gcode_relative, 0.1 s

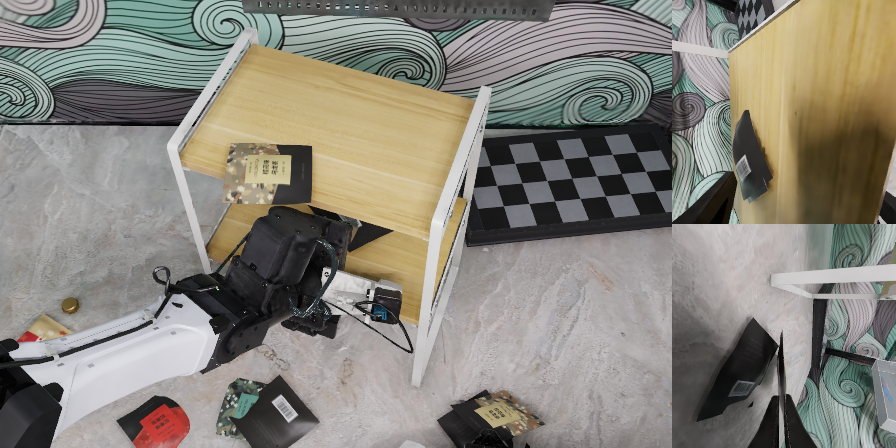R 193 -184 58, 87 -16 -47, 47 -8 88, 3. L 376 -10 160, 64 -50 -58, -60 14 -79, 90. Camera -126 0 924, 59 0 -81, 0 -100 0

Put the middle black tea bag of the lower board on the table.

T1 G91 G1 X0.8 Y1.7 Z-4.6 A1.0 B2.3 C0.2 S42.4
T2 G91 G1 X0.3 Y-0.2 Z-10.6 A0.0 B0.0 C0.0 S89.6
